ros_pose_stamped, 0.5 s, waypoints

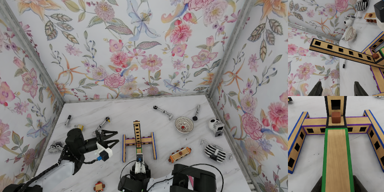R 248 -6 27, 88 0 -47, -1 -100 -2, 38. L 318 103 198, 33 -94 -12, -38 -2 -92, 47. Camera -60 -28 866, 70 -3 -72, -6 -100 -2
right_pose: {position: {x: 0.2480, y: -0.0057, z: 0.0266}, orientation: {x: -0.856, y: 0.011, z: -0.517, w: 0.006}}
right_gripper: {position: 0.0382}
left_pose: {position: {x: 0.3175, y: 0.1029, z: 0.1978}, orientation: {x: 0.261, y: -0.702, z: 0.663, w: 0.010}}
left_gripper: {position: 0.0474}

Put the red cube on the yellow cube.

right_pose: {position: {x: 0.1744, y: -0.0067, z: 0.0594}, orientation: {x: -0.869, y: -0.003, z: -0.495, w: 0.002}}
right_gripper: {position: 0.0371}
left_pose: {position: {x: 0.3000, y: 0.1177, z: 0.1461}, orientation: {x: 0.483, y: -0.659, z: 0.557, w: 0.150}}
left_gripper: {position: 0.0799}
